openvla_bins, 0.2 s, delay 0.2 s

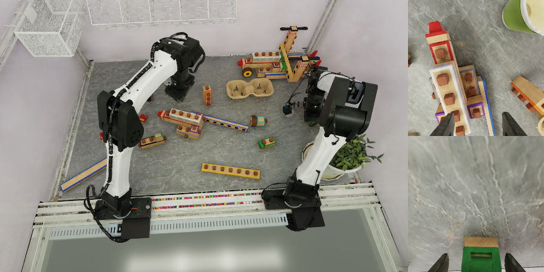R 457 -71 955, 28 50 82, 15 -87 47, 54. L -89 -154 850, -7 29 95, 47 -83 29, 45. Camera 844, -2 -47 -88

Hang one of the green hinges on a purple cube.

128 128 128 128 128 128 154 128 128 128 128 128 128 127
